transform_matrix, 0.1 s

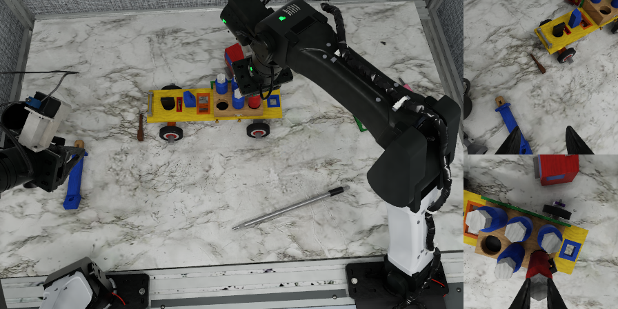R 385 -36 163, 27 8 -96, 29 -96 0, 16. L 239 312 212, 57 -34 -75, -51 -86 0, 43. Camera -24 27 790, 38 -1 -93, -5 -100 -1
right matrix: 0.920 0.287 0.269 0.385 0.275 -0.958 0.081 -0.036 0.281 -0.001 -0.960 0.163; gripper: 0.016
left matrix: 0.647 -0.507 0.570 0.239 -0.379 -0.862 -0.337 0.312 0.662 0.002 -0.750 0.212; gripper: 0.043

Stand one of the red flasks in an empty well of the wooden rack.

right matrix: 0.920 0.293 0.262 0.385 0.282 -0.956 0.081 -0.036 0.274 -0.001 -0.962 0.160; gripper: 0.000
left matrix: 0.648 -0.506 0.569 0.239 -0.380 -0.862 -0.335 0.312 0.660 0.001 -0.751 0.212
